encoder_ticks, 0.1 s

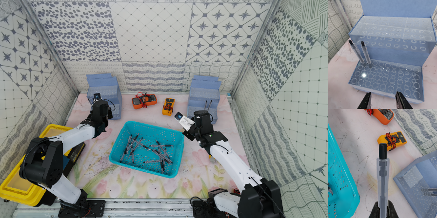R joints 17 70 50 -19 -5 -39, 351 -185 183, 71 30 -64, 65 -62 43, 9. L joints -14 95 57 8 -32 -11, 470 286 163, 83 34 -45, 34 -94 -8, 32. Camera -115 -67 888, 63 0 -78, 0 -100 1
2244,2844,2613,1834,1996,1609,9,1891,3129,2702,2134,1684,1921,32

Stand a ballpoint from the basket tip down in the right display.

2176,2853,2529,2124,1949,1686,0,1840,3092,2777,1846,1694,1828,33
